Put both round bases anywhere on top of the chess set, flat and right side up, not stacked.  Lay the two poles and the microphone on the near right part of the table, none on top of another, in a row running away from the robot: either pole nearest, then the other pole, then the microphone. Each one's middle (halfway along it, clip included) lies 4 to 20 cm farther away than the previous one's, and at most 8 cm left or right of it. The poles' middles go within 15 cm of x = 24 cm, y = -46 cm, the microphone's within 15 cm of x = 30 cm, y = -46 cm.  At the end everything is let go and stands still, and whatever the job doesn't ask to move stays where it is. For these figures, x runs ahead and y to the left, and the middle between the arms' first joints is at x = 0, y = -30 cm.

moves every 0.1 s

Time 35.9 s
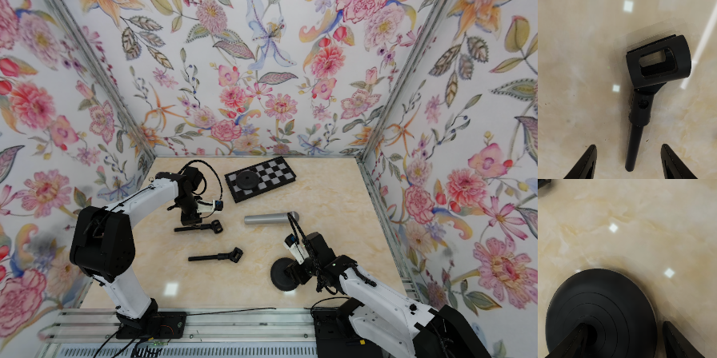C550 R520694313453585525574522564061 L429686354501600503517503401058

R508511493497500495500 L497506486494500502500
R508511493497500495500 L497505487495500501500
R509511493497500495500 L496506487495500501500
R509511493497500495500 L497505488495500501500
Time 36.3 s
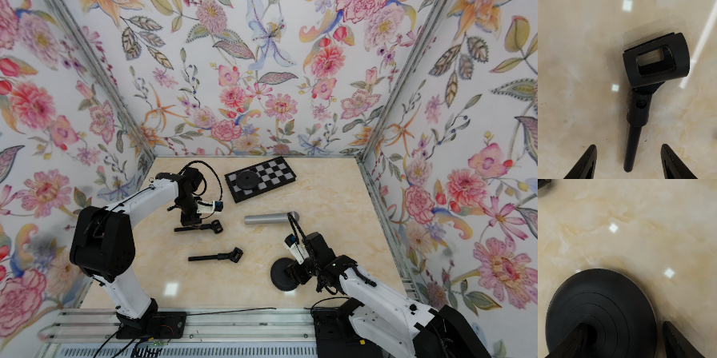C550 R520694313453585525574522564061 L429686354501600502517502401058

R508511493497500495500 L498504489495500501500
R508511493496499495500 L498504489495500501500
R508511493496500495500 L498504489495500501500
R508511493497500495500 L498504489495500501500
R508510494497499495500 L498504489495500501500
R508510493497499495500 L498504489495500501500
R508511493497500495500 L498503490496500501500
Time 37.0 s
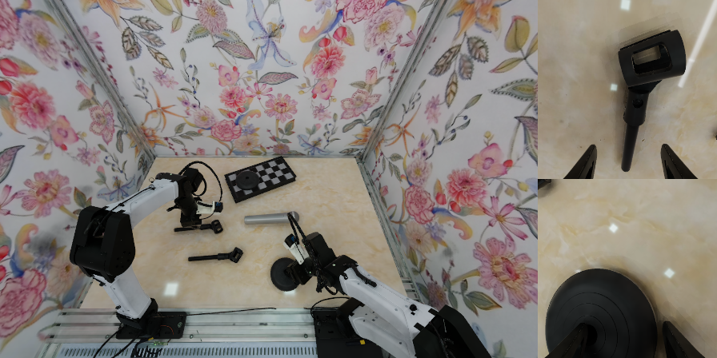C550 R520694313453585525574522564061 L429686352500600501517501401058

R508510493497499495500 L498503492497500501500
R508511493497500495500 L499502495
R508511493496500495500 L499501497
R508511493497500495500 L499501498
R508511493497499495500 L499501498
R508510493499500497490 L499501498
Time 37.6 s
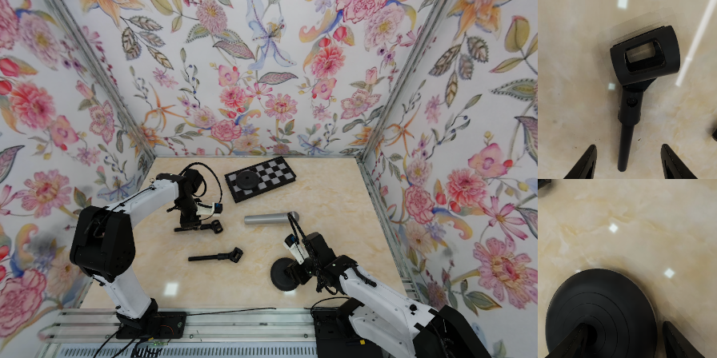C550 R520694313453585525574522564061 L429687351500600499517499401058

R508511493500501498490 L500501498
R509511494502502499489 L500501498
R509511494503502500490 L499501498
R509511494503502500487 L499501498
